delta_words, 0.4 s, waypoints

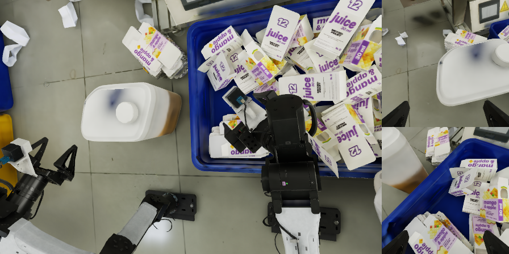R -116 614 12, -64 65 41, 67 22 70, 95. L -575 508 -75, 10 61 78, 98 7 -18, 94. Camera 854, -37 93 -4, 93 37 0

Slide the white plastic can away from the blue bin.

R left 87 down 13 away 20 tipaway 9 ccw 21 tipleft 12 L left 82 up 12 near 5 tipaway 8 ccw 18 tipright 5 open 1
